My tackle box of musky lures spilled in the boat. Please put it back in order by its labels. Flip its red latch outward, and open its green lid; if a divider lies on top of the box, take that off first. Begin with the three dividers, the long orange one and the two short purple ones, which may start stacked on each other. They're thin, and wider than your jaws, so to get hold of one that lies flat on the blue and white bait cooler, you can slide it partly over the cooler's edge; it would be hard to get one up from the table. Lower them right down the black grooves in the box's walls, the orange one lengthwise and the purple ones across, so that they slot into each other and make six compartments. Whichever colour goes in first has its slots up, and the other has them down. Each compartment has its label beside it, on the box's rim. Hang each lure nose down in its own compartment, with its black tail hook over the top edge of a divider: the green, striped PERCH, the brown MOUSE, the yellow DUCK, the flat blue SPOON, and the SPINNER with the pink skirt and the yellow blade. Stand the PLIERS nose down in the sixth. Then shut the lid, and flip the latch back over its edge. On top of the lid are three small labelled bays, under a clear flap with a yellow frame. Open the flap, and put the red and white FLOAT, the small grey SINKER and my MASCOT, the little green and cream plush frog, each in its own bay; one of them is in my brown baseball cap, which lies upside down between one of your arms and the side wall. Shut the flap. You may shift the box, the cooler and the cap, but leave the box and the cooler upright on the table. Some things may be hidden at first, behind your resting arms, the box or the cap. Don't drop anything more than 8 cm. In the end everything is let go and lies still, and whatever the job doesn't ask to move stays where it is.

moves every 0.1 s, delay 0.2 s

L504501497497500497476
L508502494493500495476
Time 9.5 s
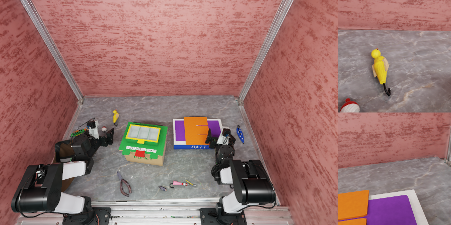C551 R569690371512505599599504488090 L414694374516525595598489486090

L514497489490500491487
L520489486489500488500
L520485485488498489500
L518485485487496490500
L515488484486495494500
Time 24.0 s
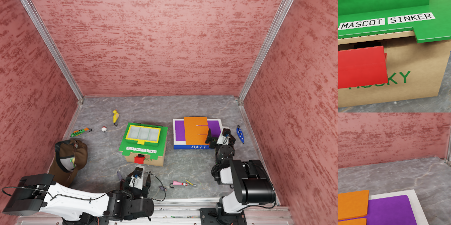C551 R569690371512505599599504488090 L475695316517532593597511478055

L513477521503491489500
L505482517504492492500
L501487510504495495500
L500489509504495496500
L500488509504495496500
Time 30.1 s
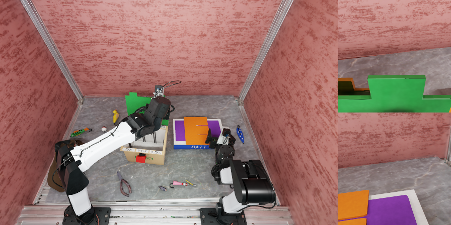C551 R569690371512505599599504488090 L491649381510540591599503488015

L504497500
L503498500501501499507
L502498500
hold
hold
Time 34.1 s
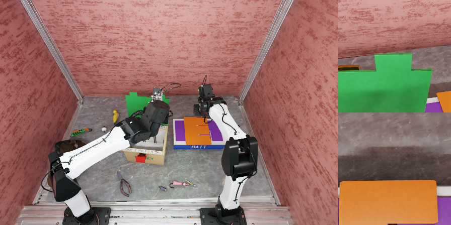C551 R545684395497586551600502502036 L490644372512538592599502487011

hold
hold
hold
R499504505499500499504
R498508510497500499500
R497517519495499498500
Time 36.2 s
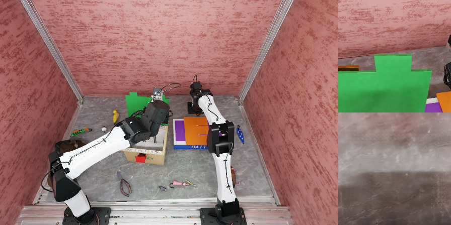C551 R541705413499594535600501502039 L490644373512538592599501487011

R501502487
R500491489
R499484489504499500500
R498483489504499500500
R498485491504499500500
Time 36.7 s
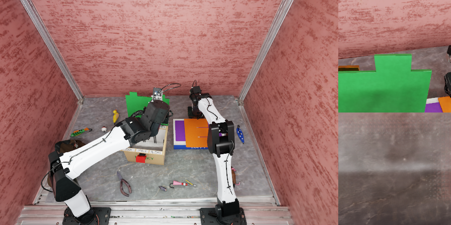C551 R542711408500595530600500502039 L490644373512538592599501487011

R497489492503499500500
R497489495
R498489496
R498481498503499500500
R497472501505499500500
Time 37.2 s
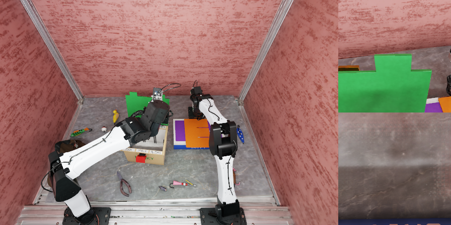C551 R542709407499595532600500502039 L490644373512538592599501487011

R499458500509497504500
R501445499513495507500
R518445486513496514500
R534453476511496520500
R549470465508500526500
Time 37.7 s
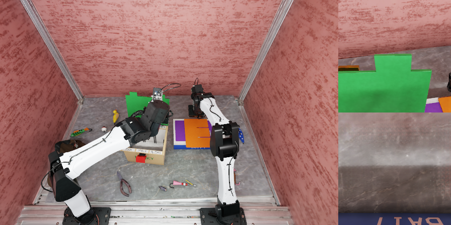C551 R541700406493592538600506504039 L490644373512538592599501487011

R550481460507503530500
R536490453507503533500
R523490451509503535500
R512489450511504537500
R508488450512506538500
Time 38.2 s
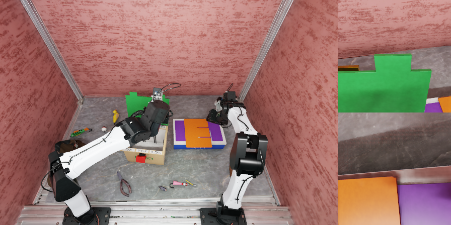C551 R564697386467584542591540491039 L490644373512538592599501487011

R501490450512507539500
R497491451512507540500
R489496453510507542500
R484500455508506543500
R480504464505504538500
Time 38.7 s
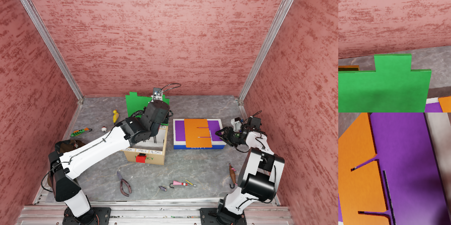C551 R569700364441559555560578481039 L490644373512538592599501487011

R479504472502503533500
R485497486504501521500
R491494493504500513500
R496494498504499507500
R497496497503499505500
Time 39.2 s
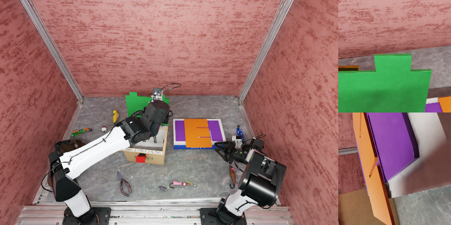C551 R563704354428536559528593477039 L490644373512538592599501487011

R497498496502499504500
R497498496502499503500
R497499496502500502500
R498500496
R499500497
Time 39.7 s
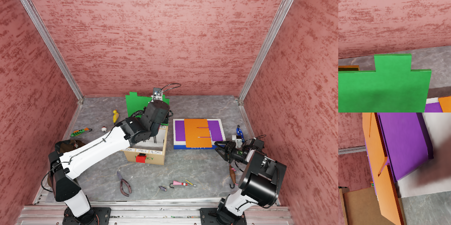C551 R563703354426532559525595479039 L490644373512538592599501487011

R500498500
R500498500
hold
hold
hold
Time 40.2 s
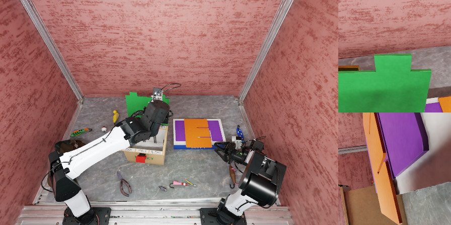C551 R562703353426532560524595479039 L490644373512538592599501487011

hold
hold
hold
R500500501500500500493
R500500502501500500493
R499501503502501500495
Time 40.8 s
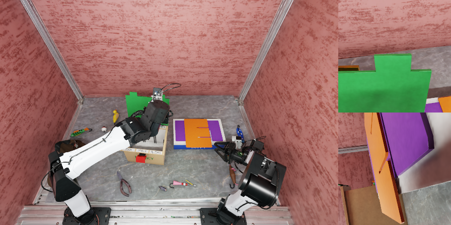C551 R562702353426531560524595480037 L490644373512538592599501487011

R498501503502502501500
R498500504502502501500
R499498506503502501500
R499498507504502501500
R497498506503501501500
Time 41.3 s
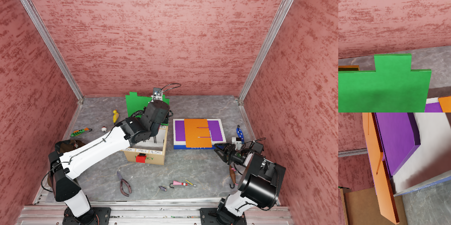C551 R562704353428530562522595479033 L490644373512538592599501487011

R496498506503501501500
R497496507504501501500
R496497507503500500500
R495498508
R493498510503500499500
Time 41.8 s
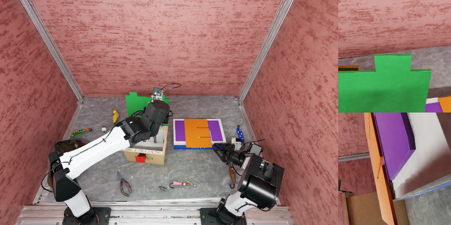C551 R561704354429528565519596480033 L490644373512538592599501487011

R492501509
R493503510
R495503513
R496504514
R495507513
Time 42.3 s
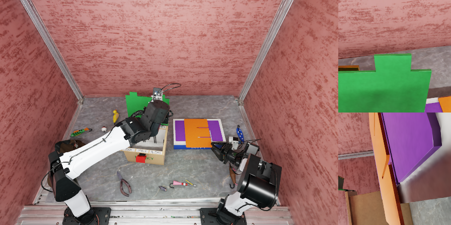C551 R558703356427525564518597483033 L490644373512538592599501487011

R496508511499502498500
R497508510498502499500
R499507509
R500507507499502498500
R501506506500502498500
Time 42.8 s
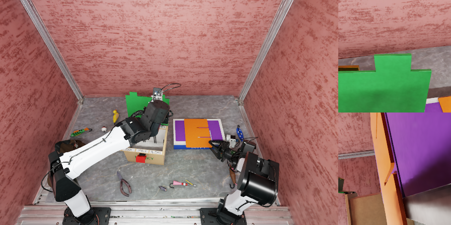C551 R555704358427525564517597482033 L490644373512538592599501487011

R502506505500502498500
R501507505499502498500
R501507504499502498500
R501506504
R501503503
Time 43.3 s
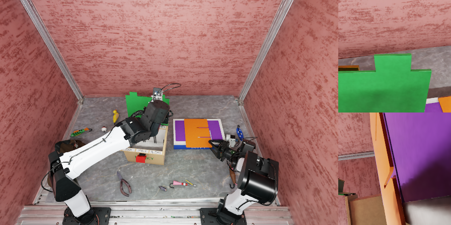C551 R555705359428525564518597482033 L490644373512538592599501487011

R501501502
hold
hold
R500500501500500499468
R500500500500500499468
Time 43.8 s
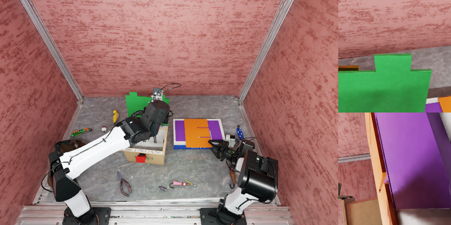C551 R556705359428526565518597481033 L490644373512538592599501487011

R501498502501500499487
R501502500498501500494
R501504500497501500494
R501505499497501500494
R501502500498501501494 L491497493499502500500
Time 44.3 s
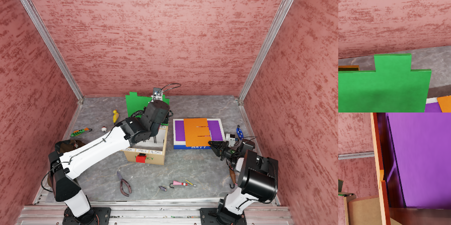C551 R555704359427524564519597485007 L490644373512538592599501487011

R501499500500501501494 L482494486498505501500
R501495500502501503494 L463488471497508500500
R501492500503501505494 L448475459498510499500
R501492499503501506495 L437472452500511498500
R501493498502501507500 L436478450500512498500
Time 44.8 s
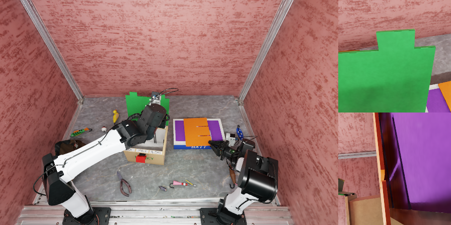C551 R555702360427522565519598488006 L483646365517543589598503480011

R501495498501501507500 L442497448499513501500
R501495497502501507500 L448511447497514502500
R501493497502501506498 L453522446497515503500
R501491497503500506498 L455526446498515503500
R500483497504500506498 L460533446499516502500
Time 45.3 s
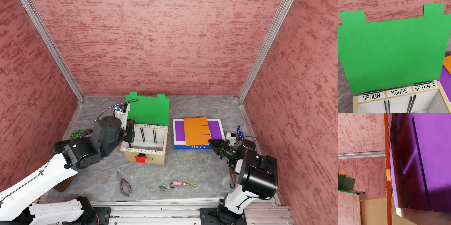C551 R555700360426516566512599490003 L459643345531542585594499467011

R500475497506499505498 L464538447500516502500
R502461499508500504498 L473536457500513502500
R504450500510500502498 L482530467500511502500
R506435502515503496498 L492516481500507502500
R508427505518505491498 L497510491500505502500
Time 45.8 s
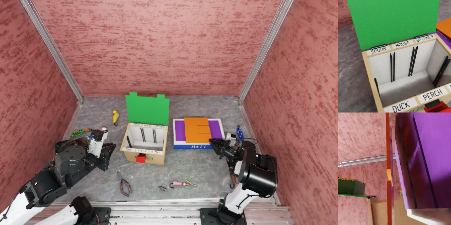C551 R555695360428512568503599486003 L443656326543541580588499453011

R507424506520506488498 L499502496501503501500
R503426506519505486498 L499499497
R496432503519504484498 L498497498
R490433501518502482498 L498496498
R481434497519500479498 L498497498
